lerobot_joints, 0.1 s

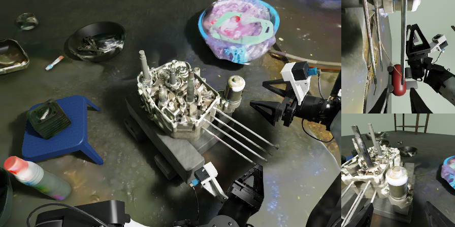R joints -24 93 69 -30 -77 -51, 386 -182 268, 52 84 -18, 85 -53 -3, 77. L joints -79 89 26 65 -47 -85, 195 -150 216, 85 -53 3, -6 -4 100, 33. Camera -15 -7 738, 58 10 -81, 6 -99 -8
{"right_j1.pos": -24.2, "right_j2.pos": 92.9, "right_j3.pos": 69.3, "right_j4.pos": -30.0, "right_j5.pos": -77.2, "right_j6.pos": -51.3, "right_grip.pos": 82, "left_j1.pos": -78.6, "left_j2.pos": 89.2, "left_j3.pos": 26.1, "left_j4.pos": 65.4, "left_j5.pos": -46.7, "left_j6.pos": -85.1, "left_grip.pos": 35}

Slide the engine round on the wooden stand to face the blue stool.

{"right_j1.pos": -24.2, "right_j2.pos": 92.9, "right_j3.pos": 69.3, "right_j4.pos": -30.0, "right_j5.pos": -77.1, "right_j6.pos": -51.3, "right_grip.pos": 82, "left_j1.pos": -78.4, "left_j2.pos": 89.4, "left_j3.pos": 26.1, "left_j4.pos": 65.5, "left_j5.pos": -46.5, "left_j6.pos": -85.1, "left_grip.pos": 36}
